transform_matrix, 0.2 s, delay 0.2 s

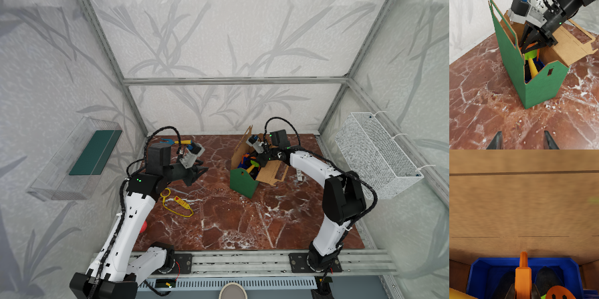R 428 -63 164, 37 69 -62, 87 -49 -2, 12. L 270 144 310, 52 -71 -47, -81 -59 0, 33. Camera -133 63 882, 65 0 -76, -1 -100 -1
right matrix: 0.311 0.874 0.374 0.428 0.531 -0.486 0.694 -0.063 0.788 -0.017 -0.615 0.164; gripper: 0.012
left matrix: 0.280 -0.805 0.523 0.270 -0.376 -0.593 -0.712 0.144 0.883 0.003 -0.469 0.310; gripper: 0.033

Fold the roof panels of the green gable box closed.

right matrix: 0.310 0.875 0.372 0.428 0.533 -0.484 0.694 -0.064 0.787 -0.017 -0.616 0.163; gripper: 0.031
left matrix: 0.281 -0.805 0.522 0.270 -0.376 -0.593 -0.711 0.144 0.883 0.004 -0.470 0.311; gripper: 0.034
